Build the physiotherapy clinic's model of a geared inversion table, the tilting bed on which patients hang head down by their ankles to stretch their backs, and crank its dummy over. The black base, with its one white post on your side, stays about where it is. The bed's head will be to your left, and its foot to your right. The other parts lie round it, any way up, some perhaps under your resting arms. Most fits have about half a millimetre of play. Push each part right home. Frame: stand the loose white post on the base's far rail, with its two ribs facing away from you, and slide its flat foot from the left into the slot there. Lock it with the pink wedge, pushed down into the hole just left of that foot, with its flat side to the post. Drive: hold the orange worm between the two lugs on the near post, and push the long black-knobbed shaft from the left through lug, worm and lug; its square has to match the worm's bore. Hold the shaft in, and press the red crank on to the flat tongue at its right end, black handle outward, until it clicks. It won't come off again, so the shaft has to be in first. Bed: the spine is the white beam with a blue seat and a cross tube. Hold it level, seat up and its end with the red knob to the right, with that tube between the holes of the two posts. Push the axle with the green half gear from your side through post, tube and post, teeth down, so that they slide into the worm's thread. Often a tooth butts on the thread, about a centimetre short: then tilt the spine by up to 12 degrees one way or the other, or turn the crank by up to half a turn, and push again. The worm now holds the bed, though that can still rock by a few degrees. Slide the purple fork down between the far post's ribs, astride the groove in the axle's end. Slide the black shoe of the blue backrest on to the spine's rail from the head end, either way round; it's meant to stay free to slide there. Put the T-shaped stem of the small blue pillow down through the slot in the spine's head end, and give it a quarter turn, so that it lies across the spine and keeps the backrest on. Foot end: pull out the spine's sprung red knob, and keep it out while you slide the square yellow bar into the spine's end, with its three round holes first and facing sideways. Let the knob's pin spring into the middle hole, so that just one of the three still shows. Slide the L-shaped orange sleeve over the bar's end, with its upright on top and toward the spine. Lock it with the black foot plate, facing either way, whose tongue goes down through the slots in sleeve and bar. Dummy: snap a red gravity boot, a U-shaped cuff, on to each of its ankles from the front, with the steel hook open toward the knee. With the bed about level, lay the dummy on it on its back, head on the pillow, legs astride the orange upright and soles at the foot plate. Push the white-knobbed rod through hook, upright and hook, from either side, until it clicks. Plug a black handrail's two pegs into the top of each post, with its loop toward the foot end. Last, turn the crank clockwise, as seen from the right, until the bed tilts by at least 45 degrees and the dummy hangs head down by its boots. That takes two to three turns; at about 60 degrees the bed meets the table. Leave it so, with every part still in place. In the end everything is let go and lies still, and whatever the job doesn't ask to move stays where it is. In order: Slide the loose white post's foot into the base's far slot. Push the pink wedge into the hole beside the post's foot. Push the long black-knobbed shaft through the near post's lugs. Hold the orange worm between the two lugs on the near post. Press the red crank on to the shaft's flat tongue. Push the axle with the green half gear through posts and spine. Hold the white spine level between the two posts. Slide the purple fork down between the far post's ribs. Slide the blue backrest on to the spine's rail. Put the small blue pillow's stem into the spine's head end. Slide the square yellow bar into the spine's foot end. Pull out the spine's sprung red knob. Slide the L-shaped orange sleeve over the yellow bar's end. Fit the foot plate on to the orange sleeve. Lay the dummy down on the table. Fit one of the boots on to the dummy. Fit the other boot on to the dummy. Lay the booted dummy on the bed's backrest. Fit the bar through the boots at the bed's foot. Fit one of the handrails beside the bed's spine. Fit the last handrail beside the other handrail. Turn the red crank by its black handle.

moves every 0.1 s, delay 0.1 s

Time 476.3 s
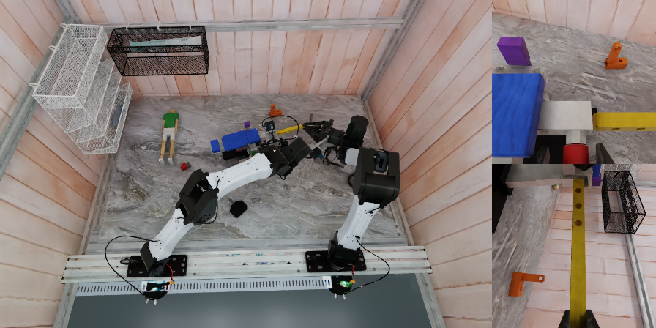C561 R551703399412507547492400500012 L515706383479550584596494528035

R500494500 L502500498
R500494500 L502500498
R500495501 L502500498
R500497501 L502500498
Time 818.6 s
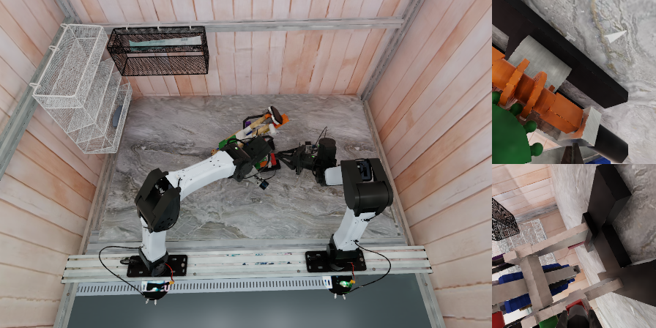C561 R527723379413526543509592462015 L491718365493587550435534432000

R508525498492506497500 L497516494495501502500
R507524496493505498500 L497516494495500502500
R506522496494504498500 L497516494495500502500
R505520495496503499500 L497516494495500502500
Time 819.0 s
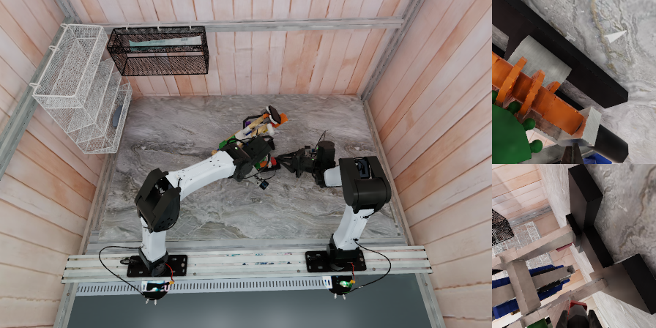C561 R528728377413528541509590457015 L491718365493587550435534432000

R504519495497503498500 L497516494495501502500
R504520492497502498500 L497516494495501502500
R504521490496502498500 L497516494495501502500
R503521486495502499500 L497516494495500502500
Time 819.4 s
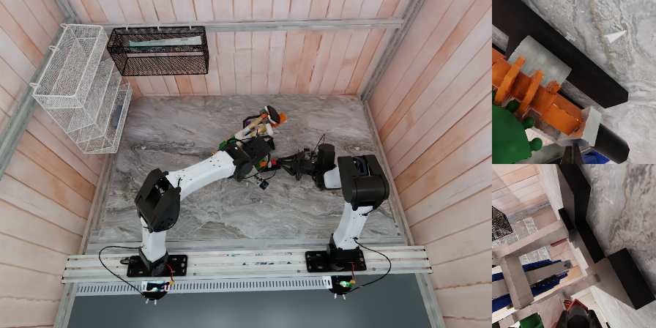C561 R528730375412526539508590457015 L491718365493587550435534432000

R503521484495501499500 L497516494495500502500
R502516484496501498500 L497516494495500502500
R502511484497501498500 L497516494495501502500
R502510482497501499500 L497516494495501502500
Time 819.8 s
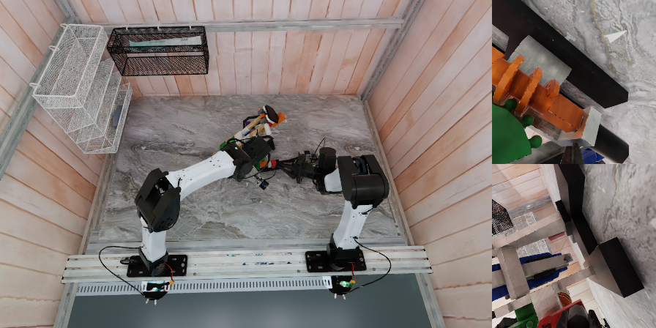C561 R528731372411524538507591460015 L491718365493587550435534432000

R502508481497501499500 L497516494495500502500
R502506481497500499500 L497516494495500502500
R502505480496500499500 L497516494495500502500
R501504479495499499500 L497516494495501502500
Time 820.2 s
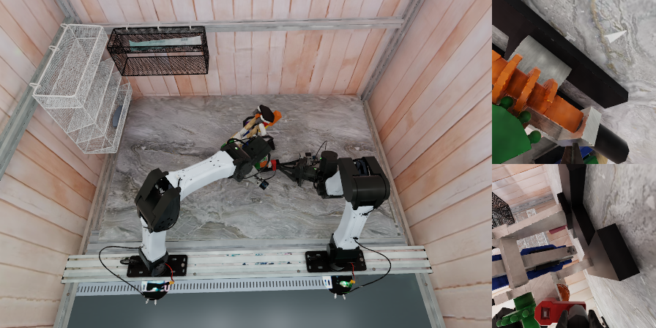C561 R529730370411522539507593463015 L491718365493587550435534432000

R501502478495499499500 L497516494495500502500
R501500483496500499500 L497516494495500502500
R502498487498501498500 L497516494495500502500
R503499493498503497500 L498512496496500502500
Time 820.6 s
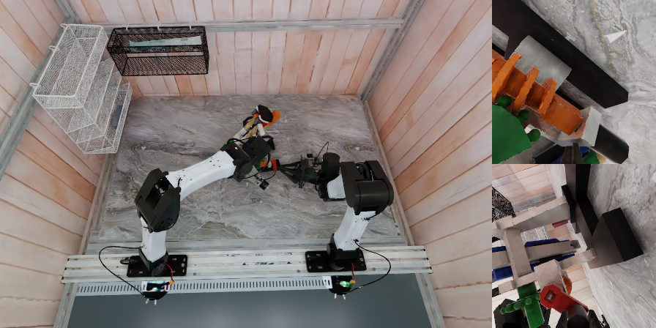C561 R529728367411522540507593464015 L491718365493587550435534432000

R504499498499505497500 L499508497498500501500
R503501499499504497500 L499506498
R503502499499504497500 L500504499499500500500
R503502499499504497500 L500504499
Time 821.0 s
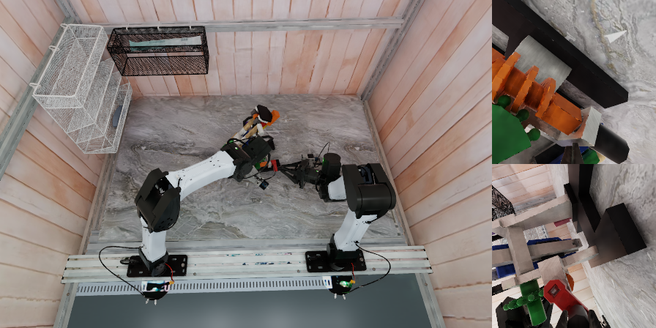C561 R530727366411522541507593464015 L491718365493587550435534432000

R503502499499503497500 L500504499
R503502499499503498500 L500504499
R502502499499503498500 L500504499
R502502499499503498500 L500504499
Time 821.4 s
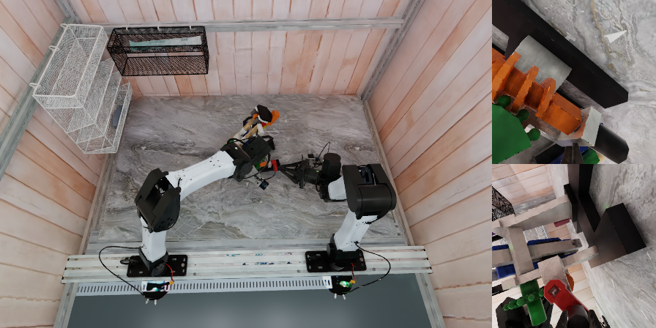C561 R530726366412523541507593464015 L491718365493587550435534432000

R502502499499503498500 L500504499
R502502499499503498500 L500504499
R502502499499503498500 L500504499
R502502499499503498500 L500504499
R502502500499502498500 L500504498
R501503500 L500504499
R501503500 L500504499
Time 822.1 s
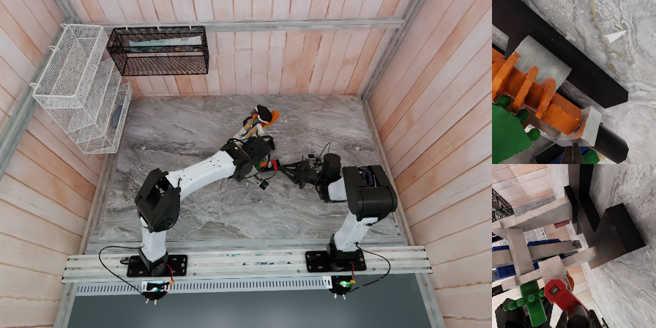C561 R530726366413524543508593464015 L491718365493587550435534432000

R502503500 L500504499
R502503500 L500504499
R501503500499501499519 L501493497501500500490
R501503500499501499519 L502481495502499499500
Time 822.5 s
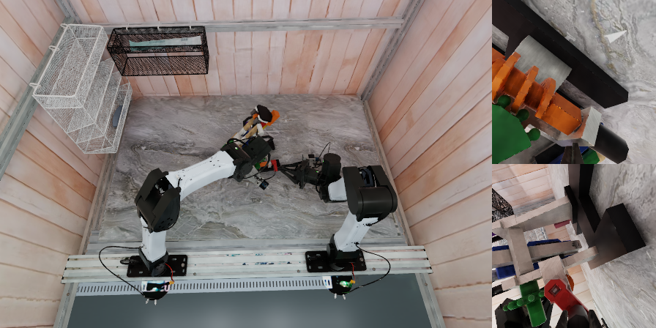C561 R530726366413524543508593464018 L491718365493587550435534432000

R509500495499500500513 L502475491
R516494491 L502469489
R523490487 L503465486506502498500
R525487485503497501500 L504461484510505497500
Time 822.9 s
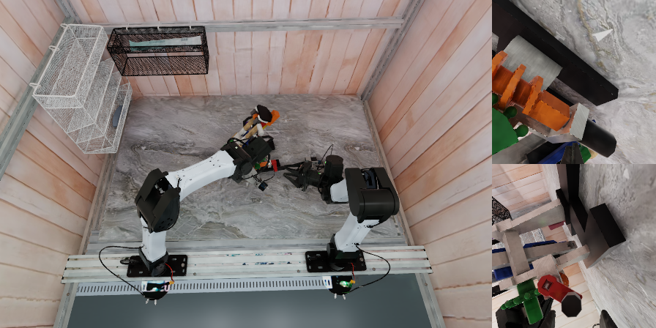C561 R533727364414526544507592461034 L490718363491588547434530431000

R524486486503496501500 L500455481516508495500
R524486486503495501500 L496447480521510493500
R519487486503495501500 L496441481525511492500
R516487488503495502500 L498439483527512491500
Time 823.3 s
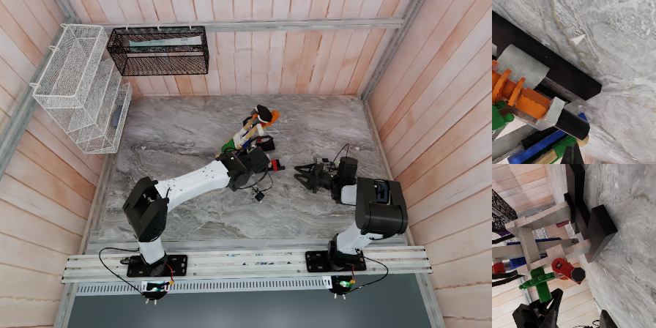C561 R543724360415525546507592462034 L488714354494585553428533439000

R511489490502495502500 L500441485527512491500
R509490492502495502500 L499444486526511491500
R504493496502496501500 L500447489524509491500
R501496499502497500500 L500449490522508491500
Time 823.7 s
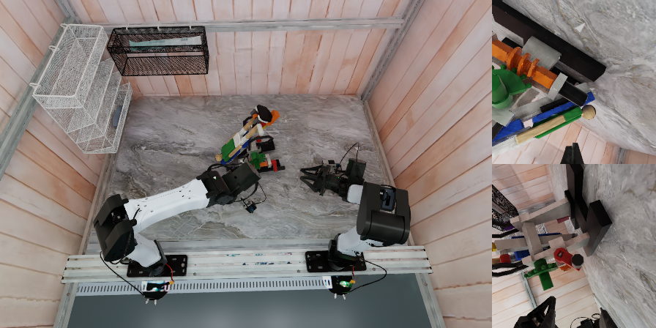C561 R547723357414525544507592462034 L485705347505574567422544457000

R499496500502498500500 L500453492520506491500
R499494502503498501500 L500456493518505491500
R499494503503498501500 L500465497513502492500
R500493503503498501500 L501474500508501493500
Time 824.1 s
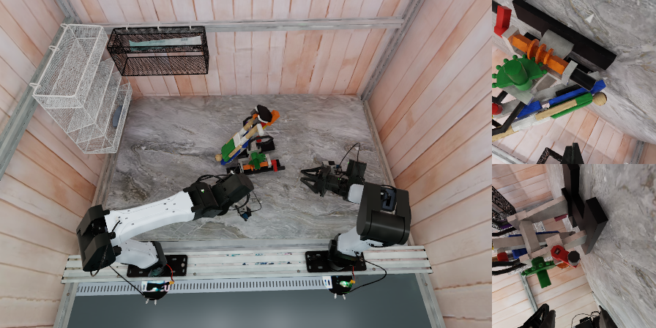C561 R547723356413525543508592461034 L484700343513566574419550469000

R500493503504498501500 L502477502506499494500
R500493503503498501500 L502477502506499493500
R500493504503498501500 L502477502506499493500
R500493504503498501500 L502477502506499493500
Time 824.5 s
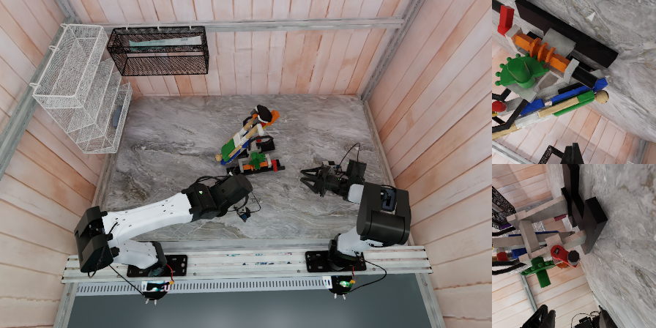C561 R547723356413526543508592461034 L484700342513565575419550471000

R500493504504498501500 L502477502506499493500
R500493504504498501500 L502477502506499493500
R500493504504499501500 L502477502506499493500
R500493504504499501500 L501478502506499494500
R500493504503498501500 L501480501505499494500
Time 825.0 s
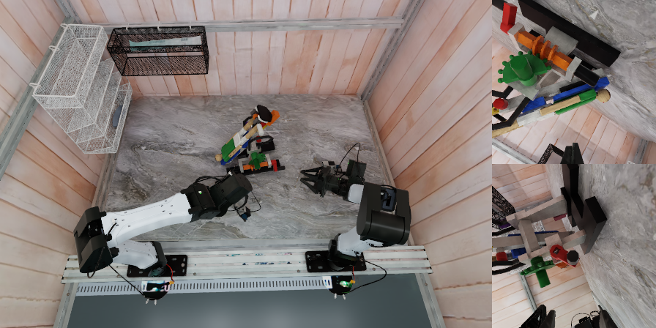C561 R547723356413526543508592462034 L484698343514564576420552471000

R500493503503498501500 L502487501503499496500
R500493503502498501500 L502492500502500498500
R500493504503499501500 L503493500
R500492504503499501500 L503493500
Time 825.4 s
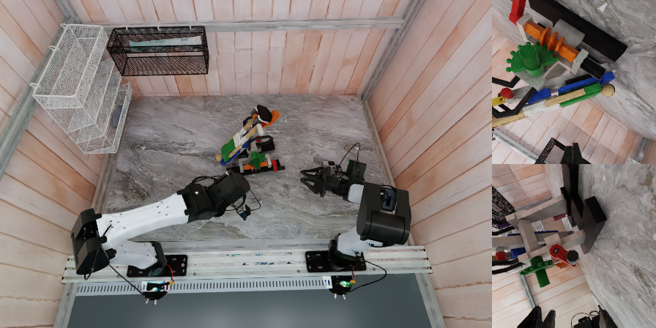C561 R547723356413526543508592461034 L484696343515562577421555472000

R500492505503499501500 L502493500
R500492505503499501500 L502493500
R500492505503499501500 L502493501
R500492505503499501500 L502493500
R500492505503499501500 L503493500
R500492505503499501500 L502493500
R500493505503499501500 L502493500
R500493504503499501500 L502493500
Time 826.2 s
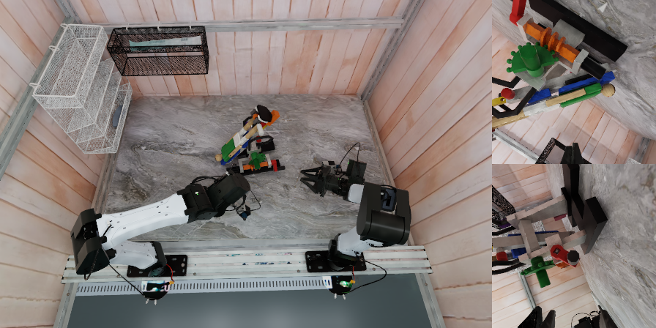C561 R547723357413525543508592462034 L484696343515562577421555472000

R500495502 L502493500
R500497501 L502493500
R500497501 L502493501
R500497501 L502494501
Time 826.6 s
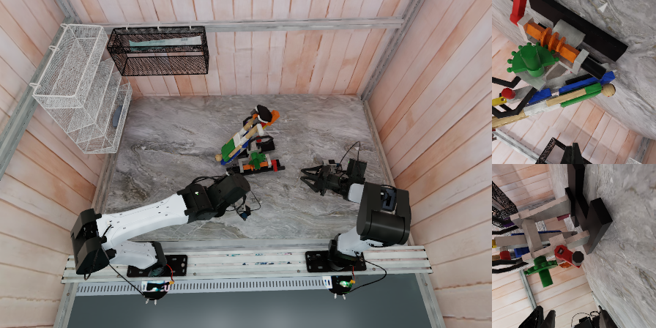C561 R547722357413525543508593463034 L484695343515561577421555472000

R500498501 L502494501
R500498501 L502495501
R500498501 L502495501
R500498501 L502495501
R500498501 L502495501
R500498501 L502496501
R500498501 L501496501
L501496501
L501496500
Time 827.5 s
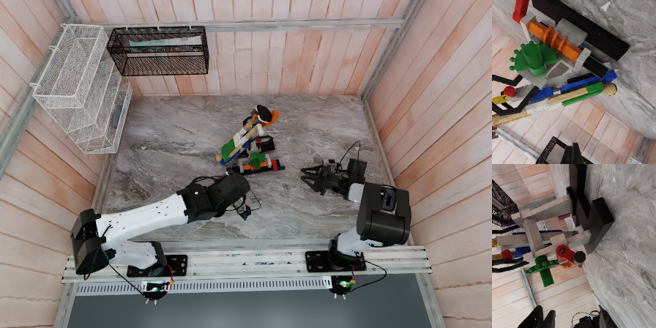C561 R547722357413524543508593464034 L484695343516561578421556473000

L501496500
L501496500
L501496501
L501496501
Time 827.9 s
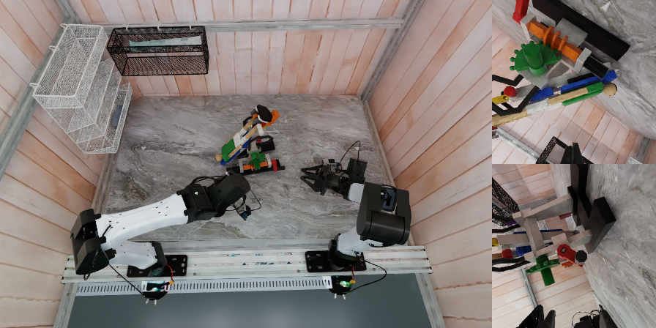C561 R547721357413524543508593464034 L484695343516561578421556473000

L501497501
L501497500
L501497500
L501498500
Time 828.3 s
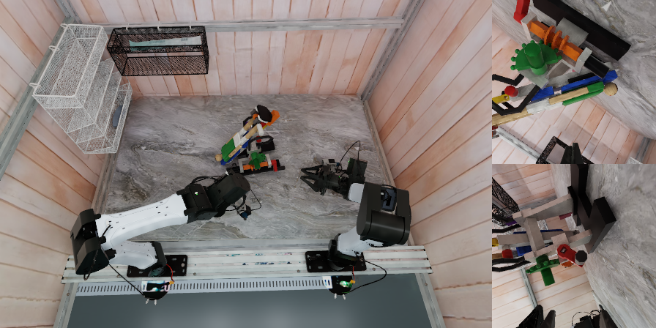C561 R547721357413524543508593464034 L484695343516561578422556473000

L501498501
L500498501
L500497501
L501498501
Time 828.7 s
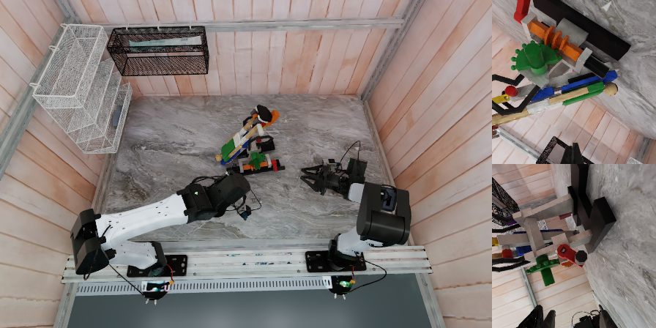C561 R547721357413524543508593464034 L485695343516561578422556473000

L501498501
L501498501
L501498501
L501498501
L500498501
done
